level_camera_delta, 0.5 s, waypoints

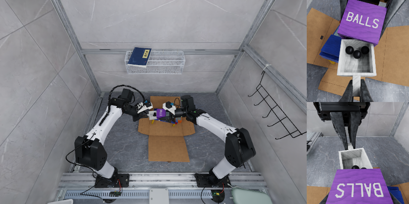R 54 666 448, -94 32 9, 7 -7 99, 58. L -39 663 436, 70 70 15, 20 1 -98, 10. Camera 889, 1 77 64, 100 -1 0

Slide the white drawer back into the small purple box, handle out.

R499499499500500500489 L502485485502501498490
